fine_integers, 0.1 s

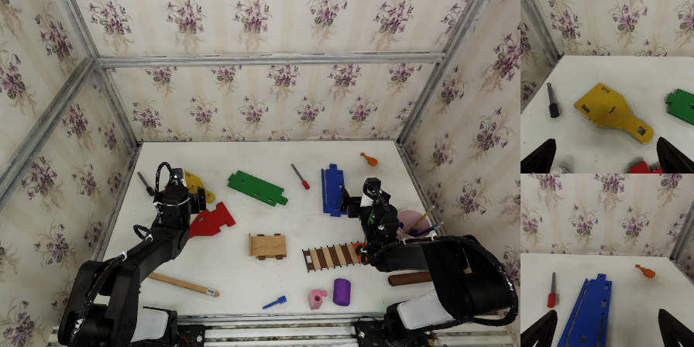R 385 -269 148, 99 -1 -12, -1 -100 4, 94. L 392 293 147, 91 16 -39, 14 -99 -6, 94. Camera -149 59 875, 64 -2 -77, -2 -100 0
38481,-26913,14821,23248,271,20627,9440,39181,29279,14694,-25072,-1280,-16567,9440

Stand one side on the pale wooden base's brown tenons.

39484,-24939,14990,23541,1051,20259,9440,39182,29279,14696,-25071,-1280,-16568,9440
